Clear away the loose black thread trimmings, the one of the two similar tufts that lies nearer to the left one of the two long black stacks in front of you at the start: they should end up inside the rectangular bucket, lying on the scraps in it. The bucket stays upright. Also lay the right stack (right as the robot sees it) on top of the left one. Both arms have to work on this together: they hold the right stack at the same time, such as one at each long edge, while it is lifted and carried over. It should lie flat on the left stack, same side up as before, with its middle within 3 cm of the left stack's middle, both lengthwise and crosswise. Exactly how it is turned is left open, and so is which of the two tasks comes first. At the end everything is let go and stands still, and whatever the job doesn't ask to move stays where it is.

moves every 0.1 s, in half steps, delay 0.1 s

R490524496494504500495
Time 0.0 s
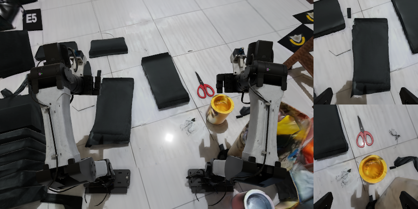C560 R569643355500587549600499501095 L433642351501587550600499498095

R478548493488510503495
R467572489482514505489
R465572488482518505491
R471560489488520503495
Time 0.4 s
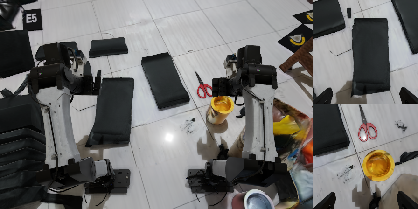C560 R565653354499591541600501499085 L433642351501587550600499498095

R474558491488522503491
R472560491488524503491
R472560491488524503495
R469566489486524503492
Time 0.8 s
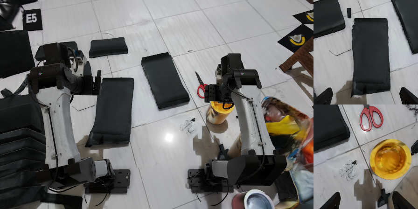C560 R559664352501595531600502492074 L433642351501587550600499498095

R470570491484524503492
R472572491484524503495
R470576493482524503491
R470578491480524503491
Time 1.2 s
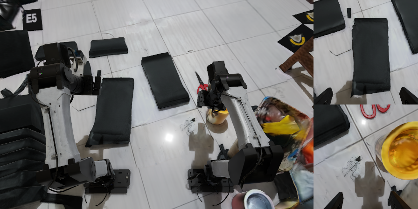C560 R554676350501597523599502483064 L433642351501587550600499498095

R470572493482524503495
R470576491480524503491
R465576490480522503491
R465574488482522503495
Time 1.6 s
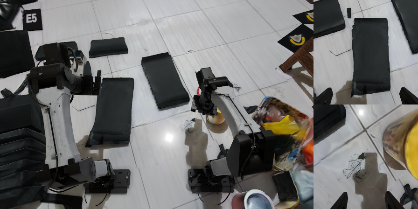C560 R549687349502599514597502475054 L433642351501587550600499498095

R467572487482520505494
R473564489486518505495
R478556491488514505500
R482546491490512502500
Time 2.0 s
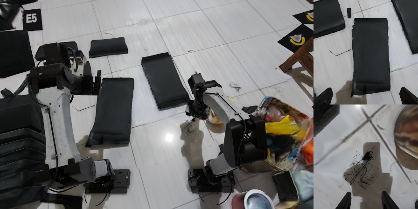C560 R544700348501600505594500467044 L433642351501587550600499498095

R486538493492508502500
R490534492494506502500
R494530490494504502500
R495526488492504500500
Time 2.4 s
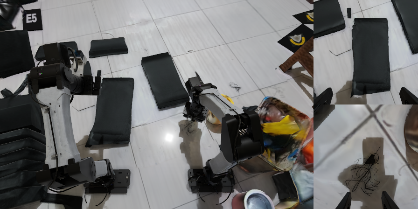C560 R542706348500600503593501463044 L433642351501587550600499498095

R495524488492502500500
R495524488492502500500
R495524486492502500500
R495520486492502500500
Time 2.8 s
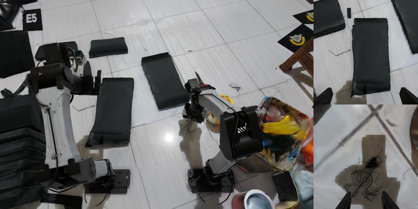C560 R542709348500600503593501462044 L433642351501587550600499498095

R495514486494502498500
R497508486494500498500
R499506484492500498500
R501506484492502498500
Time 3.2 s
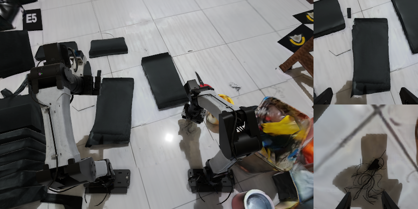C560 R541710348499600503593502462044 L433642351501587550600499498095

R501506484492502498500
R501504484492500498500
R501504486494500498500
R501502488
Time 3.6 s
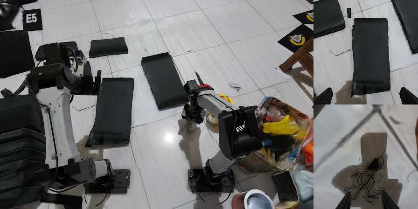C560 R541711348500600502592501462044 L433642351501587550600499498095

R502502492
R500500496
hold
hold
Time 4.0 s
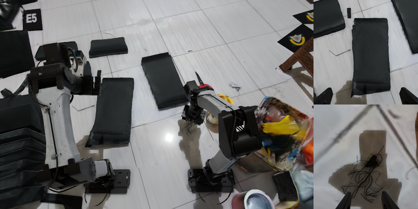C560 R541711346500600500592500462044 L433642351501587550600499498095

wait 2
R500504498
R498510496
R498514494
R496516498
R496510504
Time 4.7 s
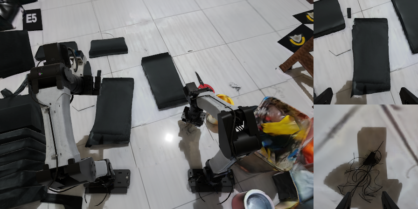C560 R542712345501600498592499462044 L433642351501587550600499498095

R496512508
R496512510
R496516510
R496520510
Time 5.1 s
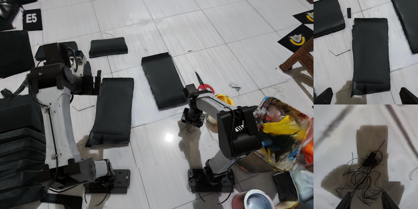C560 R541714344501600498592499462044 L433642351501587550600499498095

R496520510
R496518510
R497516512
R497516512
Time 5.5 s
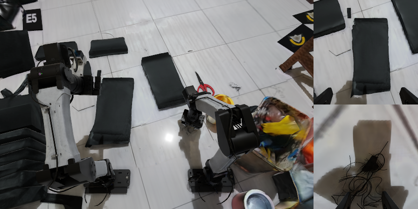C560 R541717344501600498592499462044 L433642351501587550600499498095

R497518512
R500500500500500500500
R500500500
R500498502
R500496502
R500494502
R500492502
R500494502
R498490508
R497488514
R497492514
R497498514
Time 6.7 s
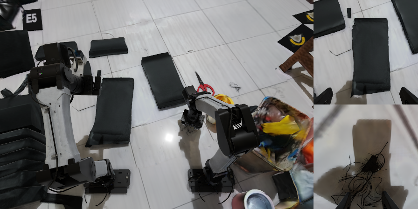C560 R541717343501600497592498462044 L433642351501587550600499498095

R497498512504500502460
R497498512504500502460
R499498512504500500478
R499498512
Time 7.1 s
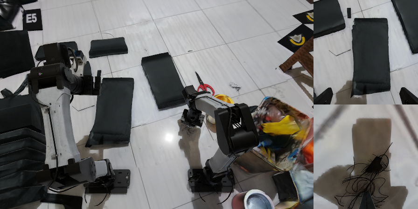C560 R541717344501600497592498462000 L433642351501587550600499498095

R499498512
R499498512
R499470512
R499442512
R498400510
R500368504
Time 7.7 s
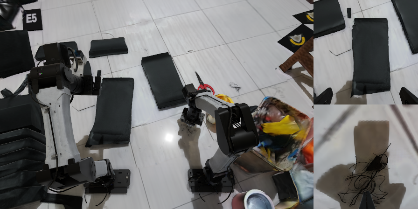C560 R541714345501600497592498462000 L433642351501587550600499498095

R504394494
R507436482
R511480471492500496500
R509494476492500496500
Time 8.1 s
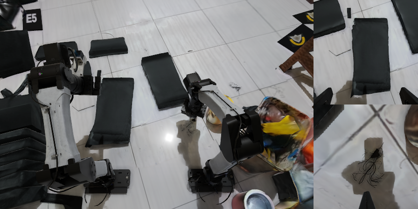C560 R540700348500600501592501462000 L433642351501587550600499498095

R505494486
R504494490
R504494494
R502494498
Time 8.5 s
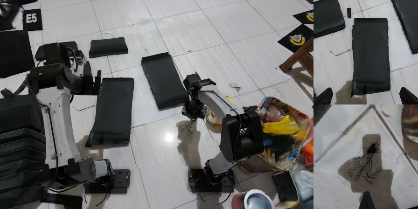C560 R541700346501600498592499462000 L433642351501587550600499498095

R502494500
R502496502
R502496502
R500500502
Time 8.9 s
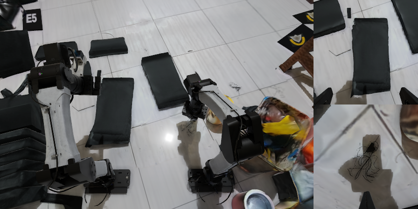C560 R541699345501600498592499462000 L433642351501587550600499498095

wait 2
R498506504500502502540
R498510508502504502540
R498516510502504502540
R497520514502506502540
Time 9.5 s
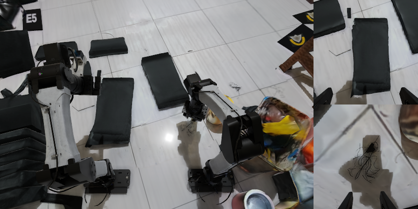C560 R541699346501600499592499461043 L433642351501587550600499498095

R497524512502506502540
R498524510500506502529
R498528508498504502513
R500530506498502500505
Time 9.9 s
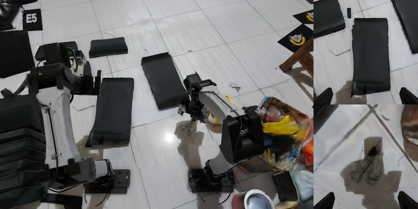C560 R540700347500600501591500460092 L433642351501587550600499498095

R498534504
R500536502
R500536502
R500536504
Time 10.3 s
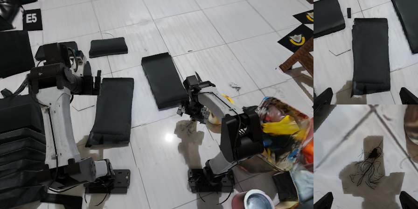C560 R540703347500600501591500459094 L433642351501587550600499498095

R500532504
R500532504
R500532504
R500534502
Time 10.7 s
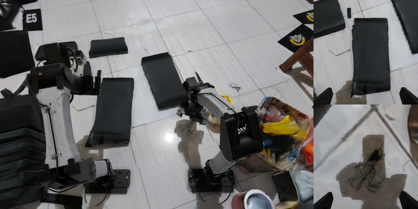C560 R540705347500600501591500459094 L433642351501587550600499498095

R500536502
R500536502
R500534504
R500532504
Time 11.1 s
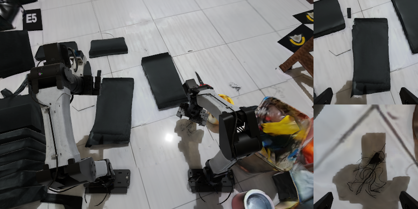C560 R540709347500600501591500459094 L433642351501587550600499498095

R500532502
R502534502
R502536500
R500534502
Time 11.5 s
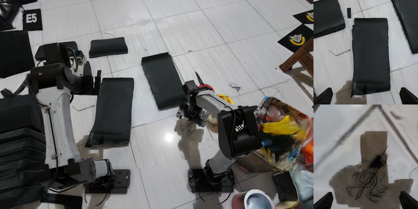C560 R540711347500600501591500459094 L433642351501587550600499498095

R500534502
R500532502
R502534500
R502530500
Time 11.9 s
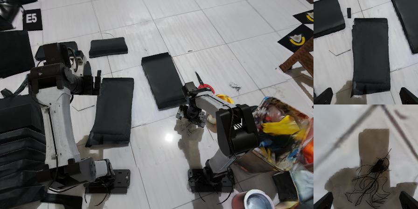C560 R540714348500600501591500459094 L433642351501587550600499498095

R502532500
R500532502
R502534500
R502534500
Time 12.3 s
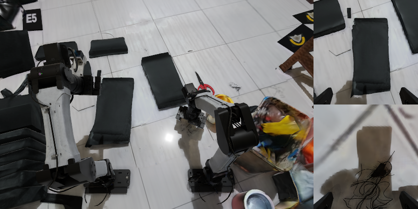C560 R540716348500600501591501459094 L433642351501587550600499498095

R502534500
R502534500
R500500500500500500500
R500500500
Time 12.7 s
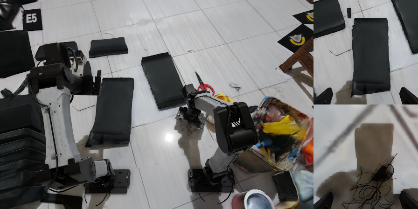C560 R540718348500600501591500459094 L433642351501587550600499498095

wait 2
R500504502500500500495
R500508502500500500495
R500508502500500500494
R500508502500500500494
R500508502500500500494
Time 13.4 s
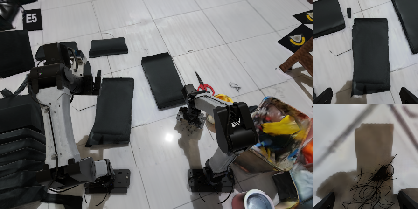C560 R540718348500600501591500459089 L433642351501587550600499498095

R500506502500500500494
R500506500500500500494
R500506498500500500494
R502506498498500500494
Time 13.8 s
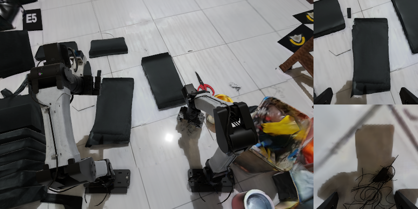C560 R540718348500600502591501459079 L433642351501587550600499498095

R500506496498500500494
R500506496498500500494
R500506496498500500494
R500506496498500500494
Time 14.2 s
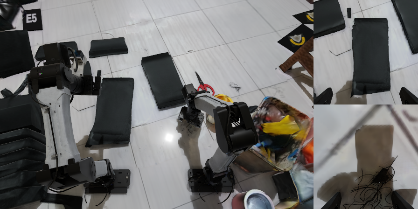C560 R540718348500600502591501459070 L433642351501587550600499498095

R500506496498500500494
R500506496498500500494
R500506494498500500494
R500506494498500500494
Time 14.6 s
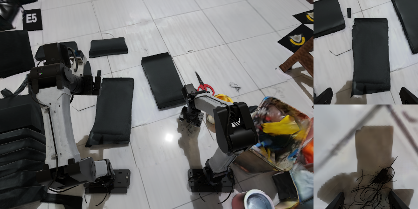C560 R540718349500600503591501459062 L433642351501587550600499498095

R500506494498500500494
R500506494496500500494
R500506494496500500494
R500506494496500500494
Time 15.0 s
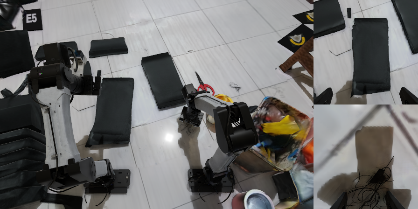C560 R540718349500600503591501459054 L433642351501587550600499498095

R500506494496500500494
R500506494496500500495
R500506494496500500495
R500506494496500500507
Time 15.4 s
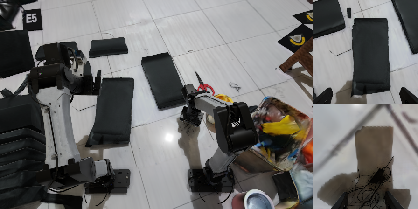C560 R540718349500600503591501459053 L433642351501587550600499498095

R500506494
R500506494
R500506494
R498506494
R500506494
R500506494
R500506494
R500482494
R500460494
R500420494
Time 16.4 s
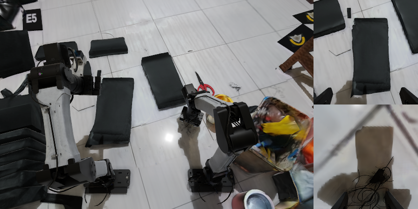C560 R541718348501600502591500459053 L433642351501587550600499498095

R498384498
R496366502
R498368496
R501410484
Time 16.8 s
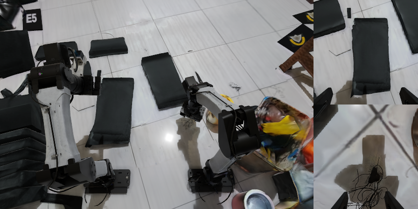C560 R540707350501600502591500459053 L433642351501587550600499498095

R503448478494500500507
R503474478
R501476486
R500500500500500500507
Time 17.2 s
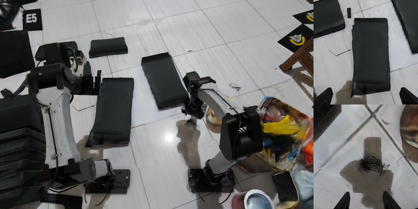C560 R540699349501600500591499459047 L433642351501587550600499498095

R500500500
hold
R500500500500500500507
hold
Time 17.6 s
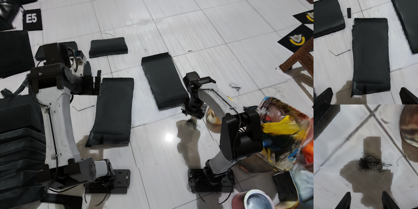C560 R541699348501600500591499459044 L433642351501587550600499498095

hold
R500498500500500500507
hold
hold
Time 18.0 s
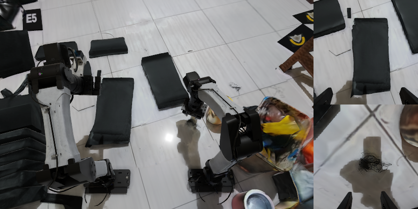C560 R541699348501600500591499459041 L433642351501587550600499498095

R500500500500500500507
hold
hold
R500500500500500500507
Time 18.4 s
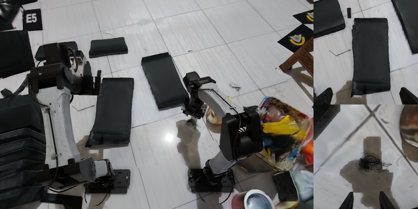C560 R541699348501600500591499459038 L433642351501587550600499498095

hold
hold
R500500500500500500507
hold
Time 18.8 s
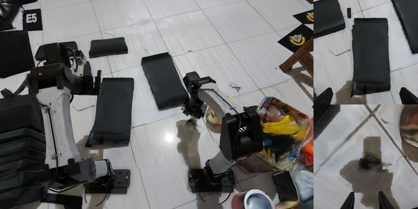C560 R541699348501600500591499459035 L433642351501587550600499498095

hold
R500498500500500500507
hold
hold
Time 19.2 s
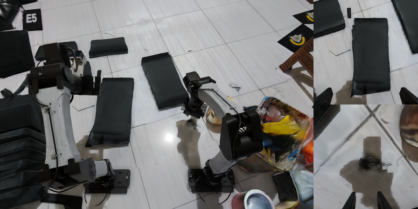C560 R541699348501600500591499459031 L433642351501587550600499498095

R500500500500500500507
hold
hold
R500500500500500500507
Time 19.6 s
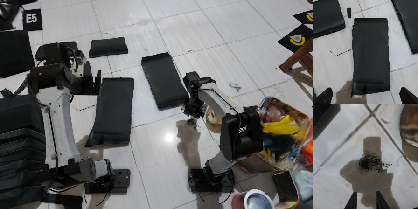C560 R541699348501600500591499459028 L433642351501587550600499498095

hold
hold
R500500500500500500507
hold
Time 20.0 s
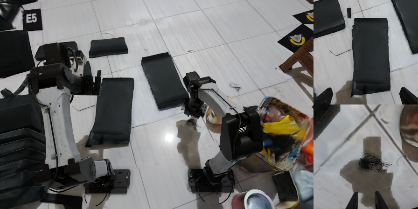C560 R541699348501600500591499459025 L433642351501587550600499498095

hold
R500500500500500500507
hold
hold
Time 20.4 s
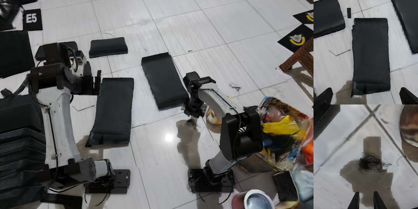C560 R541699348501600500591499459021 L433642351501587550600499498095

R500500500500500500507
hold
hold
R500500500500500500507
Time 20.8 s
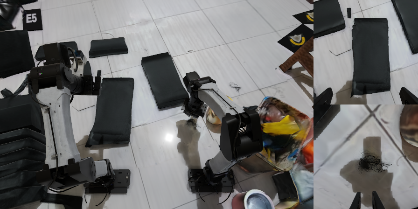C560 R541699348501600500591499459018 L433642351501587550600499498095

hold
hold
R500500500500500500507
hold
